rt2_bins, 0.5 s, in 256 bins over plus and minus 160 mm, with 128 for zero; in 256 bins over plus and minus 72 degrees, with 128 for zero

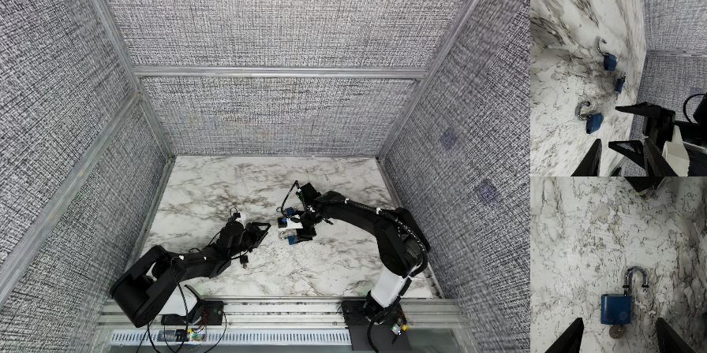R 266 -53 61, -7 43 -90, 99 17 0, 63. L 263 58 102, 58 -72 -38, 23 -30 93, 38. Camera -119 68 887, 64 -1 -77, 0 -100 1

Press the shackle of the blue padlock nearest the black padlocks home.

0 128 128 127 128 128 128 80 128 128 127 128 128 128 152
